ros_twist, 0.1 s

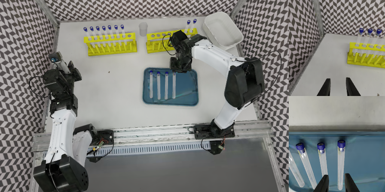R 319 -137 80, 1 9 -100, -11 -99 -9, 25. L 322 377 198, 92 18 -34, 19 -98 0, 25. Camera -46 52 836, 30 -2 -95, -6 -100 0

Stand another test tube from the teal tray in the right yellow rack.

right_twist: {linear: {x: 0.008, y: 0.003, z: 0.000}, angular: {x: 0.01, y: -0.02, z: -0.02}}
right_gripper: {position: 0.025}
left_twist: {linear: {x: 0.000, y: 0.000, z: 0.000}, angular: {x: 0.00, y: 0.00, z: 0.00}}
left_gripper: {position: 0.025}
